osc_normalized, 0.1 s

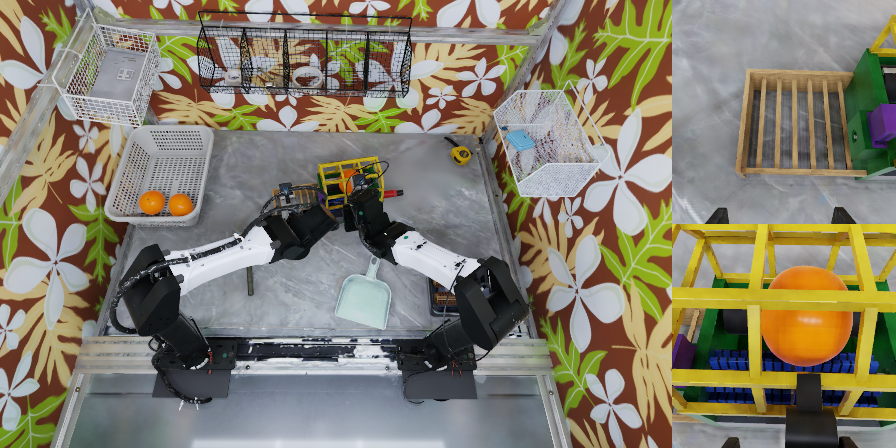R 369 -97 145, 79 18 -58, 22 -97 0, 45. L 316 70 171, 77 16 -62, 20 -98 0, 48. Camera -161 -26 981, 49 -2 -87, 0 -100 2

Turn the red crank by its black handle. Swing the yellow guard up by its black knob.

[-0.024, -0.015, 0.034, 0.022, 0.007, -0.012, 0.01, 0.000, 0.000, 0.000, 0.000, 0.000, 0.000, -0.03]
